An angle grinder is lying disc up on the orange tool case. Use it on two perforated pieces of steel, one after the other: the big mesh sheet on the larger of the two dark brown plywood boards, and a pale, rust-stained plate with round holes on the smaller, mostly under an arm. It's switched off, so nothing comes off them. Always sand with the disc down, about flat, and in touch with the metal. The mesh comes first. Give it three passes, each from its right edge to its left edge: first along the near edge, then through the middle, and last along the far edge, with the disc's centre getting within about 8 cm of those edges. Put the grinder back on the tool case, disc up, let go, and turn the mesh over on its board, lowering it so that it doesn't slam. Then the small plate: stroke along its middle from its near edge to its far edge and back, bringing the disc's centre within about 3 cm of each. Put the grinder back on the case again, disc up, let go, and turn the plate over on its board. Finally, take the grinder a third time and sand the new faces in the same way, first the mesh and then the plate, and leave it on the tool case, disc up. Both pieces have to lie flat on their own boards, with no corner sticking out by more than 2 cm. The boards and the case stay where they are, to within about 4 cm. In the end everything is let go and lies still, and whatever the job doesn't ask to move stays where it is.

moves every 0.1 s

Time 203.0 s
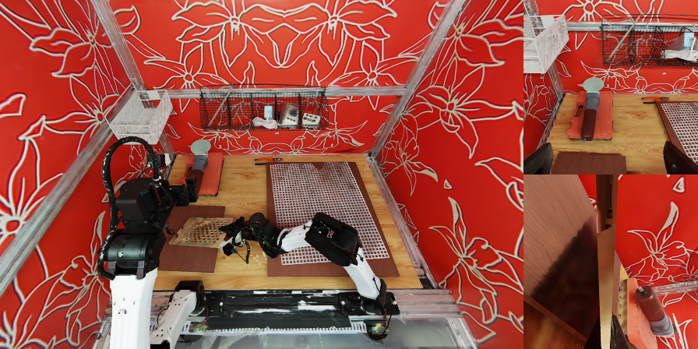C549 R459695351405520523492411545004 L442616355500527596600500500090

R492479496457506512497
R490479494456505512497
R488480491455503511497
R486480488455502511497
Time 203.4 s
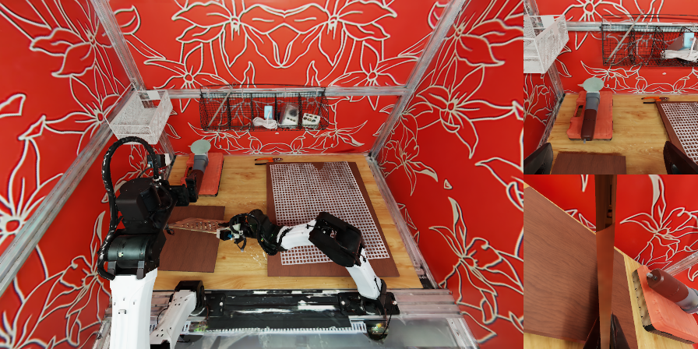C549 R459691353406521527507435576004 L442616355500527596600500500090

R485483485455499511497
R483485481455497512497
R482487478455495512497
R481489475455493512497
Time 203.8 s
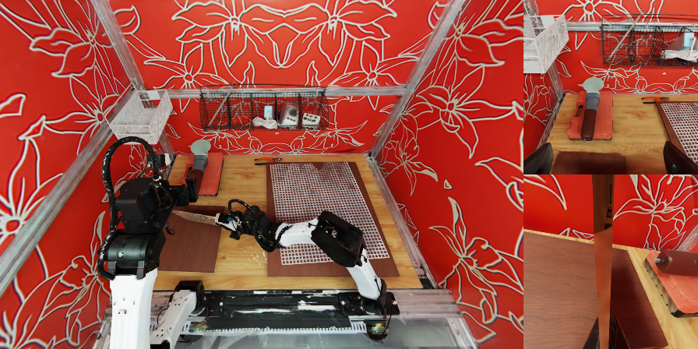C549 R457688355407523528523478595004 L442616355500527596600500500090

R479492472455491512497
R478495471456490512497
R477498470456489512497
R477501470457488513497
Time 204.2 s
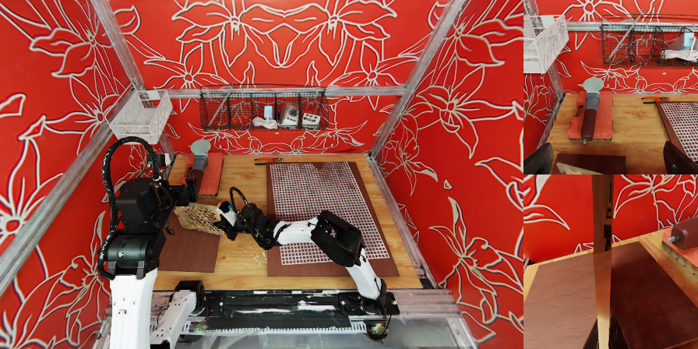C549 R454688354406525523528523593004 L442616355500527596600500500090

R477504471457488512497
R478505471458488512497
R480506473459488511497
R481507474460489511497
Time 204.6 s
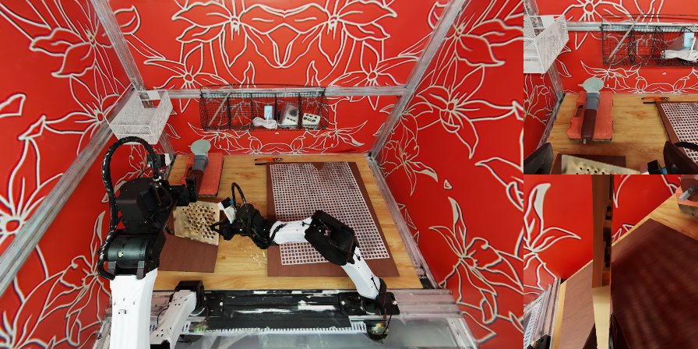C549 R451692352404525514527563573004 L442616355500527596600500500090

R482508474461489510497
R483509474461489509497
R484509473463489507497
R486507473465489505497
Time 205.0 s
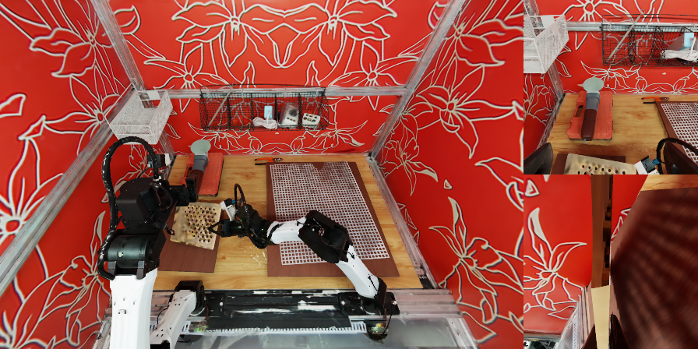C549 R449696351403524508525589538004 L442616355500527596600500500090

R487505474470489504497
R488503474474489504497
R489502475479488504497
R490501476482489505497
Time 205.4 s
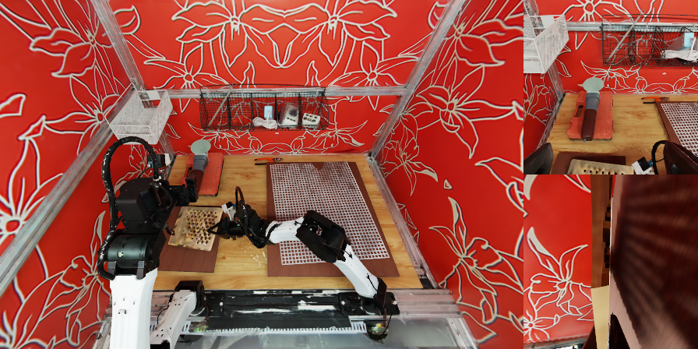C549 R448698350403526503526596507004 L442616355500527596600500500090

R490503477486489504497
R490505478490489504497
R490503477496488504497
R491502478501488505497
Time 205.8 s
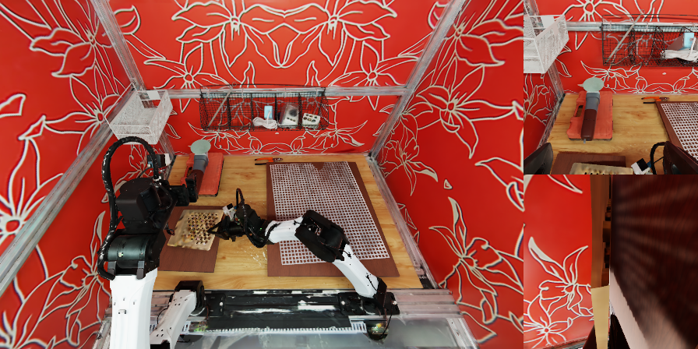C549 R448699350403526501526596495004 L442616355500527596600500500090

R491502478501488505497
R491502478501488505497
R491502478501488505497
R491501478501488505497
R493500479501489504497
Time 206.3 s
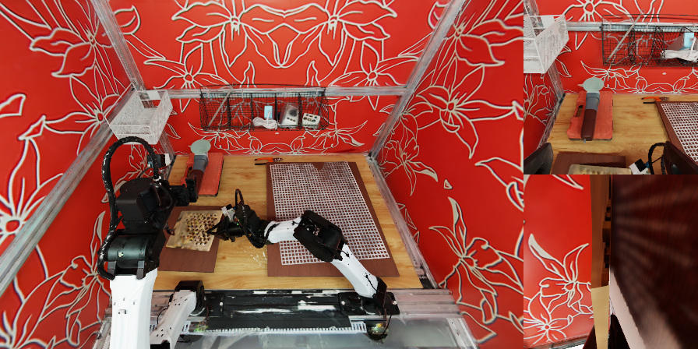C549 R447700349403524499524597496004 L442616355500527596600500500090

R495499481501491503497
R496498482501492502497
R497497484501493501497
R498496489501495501497
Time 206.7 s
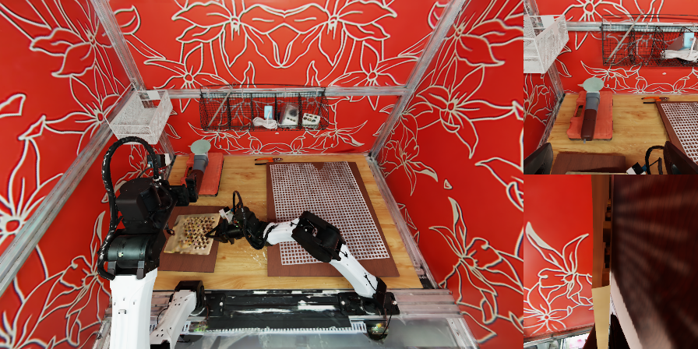C549 R446700345403523492523597497004 L442616355500527596600500500090

R499496494
R500496502
R501496507
R501496508500503501497
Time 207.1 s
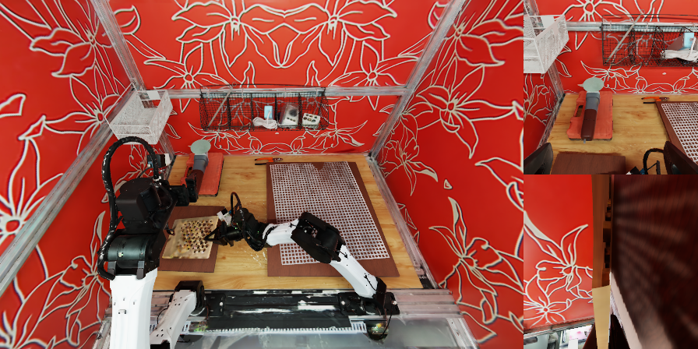C549 R445700343403523489523597498004 L442616355500527596600500500090

R501496508
R501496507
R501497507
R501497507
R501497507
R501497507
R501497506
R501497506
R501497506
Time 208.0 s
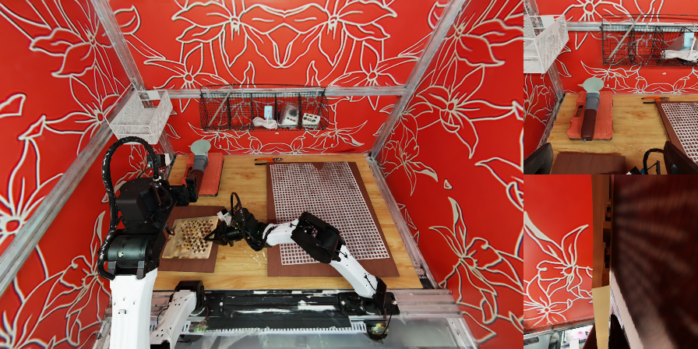C549 R445700343403522489523597497004 L442616355500527596600500500090

R501498506
R497491505503502495531
R494485504505502489531
R492489505507501481521
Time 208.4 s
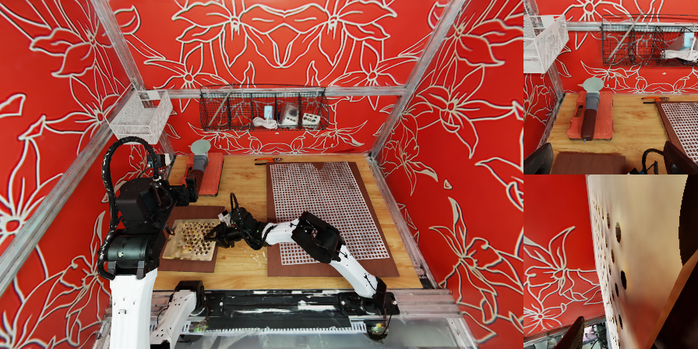C549 R446705343406532488533594493034 L442616355500527596600500500090

R490485507511501479500
R494487506513500476500
R501496503513500473500
R513502503512500477500
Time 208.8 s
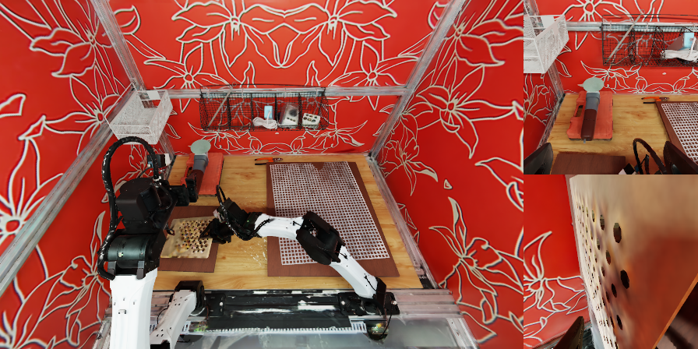C549 R443701344416553489554584497034 L442616355500527596600500500090

R524509504510500481500
R535511506508499486500 L497510511496500500500
R538498508508499492500 L494520523493500500500
R542467509508499497500 L490536542487501500500
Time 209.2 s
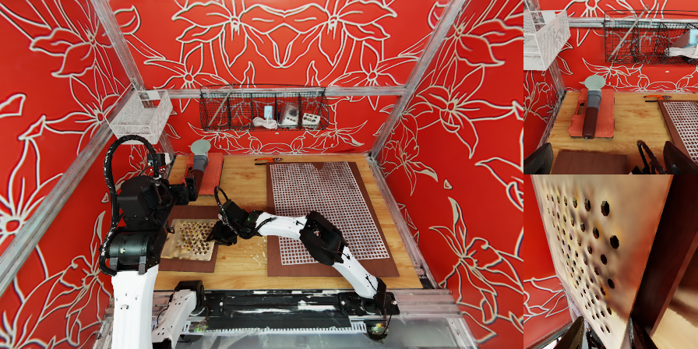C549 R451706342425565489565576498034 L440619358498531595600500502090

R544446512508499499500 L488548557483503500500
R551435519509502505500 L488552565482504500500
R559437522509504510500 L489551566484505500500
R570459526508507513500 L489547564486505500500
